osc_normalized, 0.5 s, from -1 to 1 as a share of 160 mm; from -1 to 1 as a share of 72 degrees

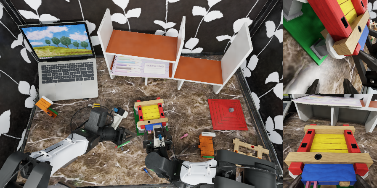R 252 -29 82, 96 12 -26, 12 -99 0, 73. L 242 77 65, 13 -79 -59, -48 -58 66, 38. Camera 22 40 818, 49 -2 -87, -3 -100 1

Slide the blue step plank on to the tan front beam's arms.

[0.000, -0.007, -0.008, -0.004, 0.003, 0.004, -0.80, 0.000, 0.000, 0.000, 0.000, 0.000, 0.000, 0.21]
